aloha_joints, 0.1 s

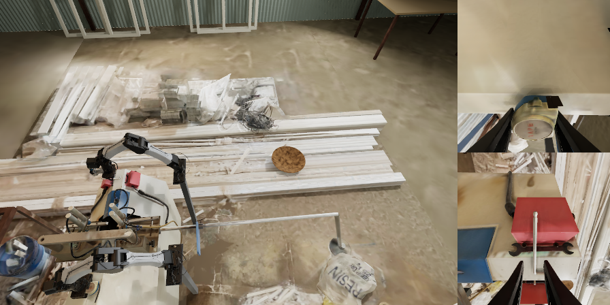R joints 4 128 100 -54 1 4, 462 -279 33, 15 -1 -99, 0 -100 1, 31. L joints 10 134 108 -65 -1 11, 438 394 22, -2 2 -100, -2 -100 -2, 59. Camera -273 641 1414, -5 -61 -79, -100 9 0
[0.180, 2.334, 1.886, -1.138, -0.020, 0.192, 0.63, 0.070, 2.232, 1.749, -0.939, 0.020, 0.070, 0.33]

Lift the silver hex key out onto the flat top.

[0.182, 2.337, 1.893, -1.150, -0.024, 0.194, 0.52, 0.067, 2.234, 1.752, -0.939, 0.021, 0.072, 0.33]
